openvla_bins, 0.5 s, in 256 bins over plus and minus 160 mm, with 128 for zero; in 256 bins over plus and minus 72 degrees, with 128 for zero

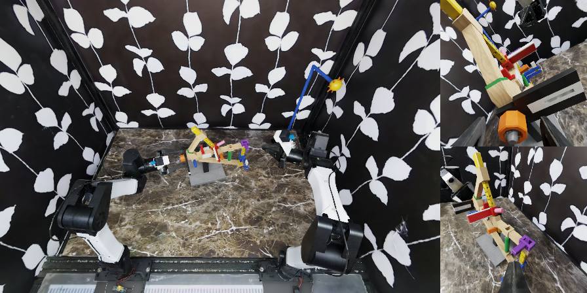R 175 6 769, -86 -25 45, 47 -75 47, 0. L -165 50 834, 96 -21 16, 22 97 -8, 59. Camera 892, 1 -64 -77

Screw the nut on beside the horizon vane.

128 128 128 128 128 128 0 129 128 128 128 128 128 164
